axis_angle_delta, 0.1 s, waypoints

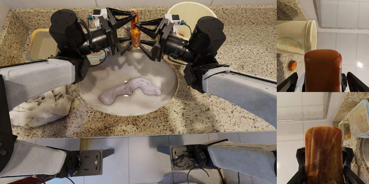R 366 -22 233, 48 88 -3, -5 -1 -100, 66. L 393 -1 231, 40 -92 -1, 4 0 100, 88. Camera 54 3 564, 35 -4 -94, -5 -100 2

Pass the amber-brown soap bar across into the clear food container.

right position: 0.0 -0.1 0.0; rotation: 0.98 0.19 -0.06 0.1; gripper: 5.0
left position: 0.2 -0.2 0.2; rotation: 0.16 0.62 0.77 0.5; gripper: 5.0
